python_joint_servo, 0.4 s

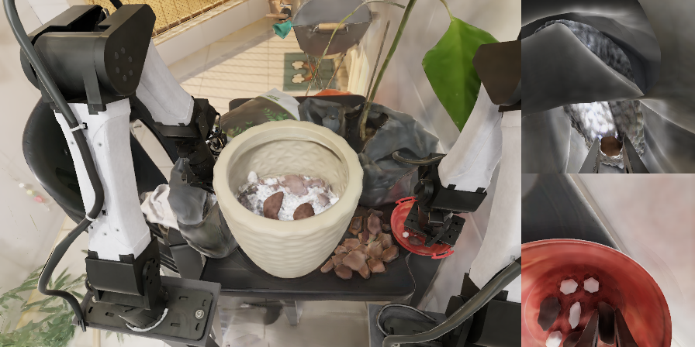R joints -4 133 37 18 17 23, 286 -295 25, 20 -30 -93, -49 -86 17, 13. L joints 0 119 50 -16 5 4, 314 220 96, 9 -8 -99, -8 -99 7, 19. Camera -112 -13 707, 61 16 -77, 16 -98 -8
right.servo_j([-0.064, 2.323, 0.652, 0.318, 0.300, 0.394])
right.gripper.move(0.013)
left.servo_j([0.004, 2.073, 0.873, -0.288, 0.086, 0.078])
left.gripper.move(0.019)

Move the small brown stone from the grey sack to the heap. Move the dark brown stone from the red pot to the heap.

right.servo_j([-0.065, 2.055, 0.580, 0.139, 0.287, 0.397])
right.gripper.move(0.000)
left.servo_j([0.013, 1.742, 0.839, -0.570, 0.089, 0.088])
left.gripper.move(0.000)
